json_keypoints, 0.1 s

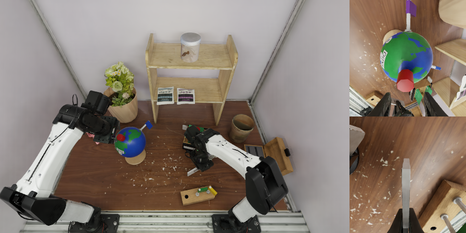R 223 -161 84, 0 -3 -100, -87 -49 2, 6. L 284 206 272, 34 -18 -92, 91 -17 37, 47. Camera -125 -42 883, 64 0 -77, 0 -100 0
{"right": {"points": [223.5, -157.8, 204.0, 234.5, -154.6, 83.8, 212.0, -167.4, 84.2]}, "left": {"points": [242.9, 228.1, 382.9, 314.4, 200.6, 284.6, 253.2, 212.0, 259.8]}}

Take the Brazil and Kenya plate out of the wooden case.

{"right": {"points": [214.7, -121.9, 182.6, 223.4, -118.8, 62.5, 205.4, -127.5, 62.7]}, "left": {"points": [243.1, 228.1, 383.0, 314.9, 200.5, 284.8, 252.7, 212.1, 259.7]}}
